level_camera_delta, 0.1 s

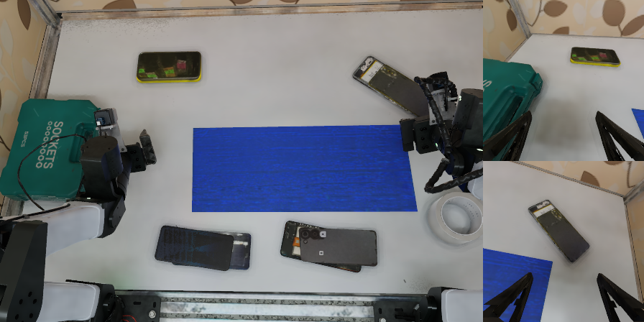R 342 764 386, 2 70 71, 97 -18 15, 95. L -309 784 369, -13 52 85, 99 2 14, 95. Camera 847, -6 93 37, 100 6 0

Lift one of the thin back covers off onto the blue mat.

R503512494469480492500
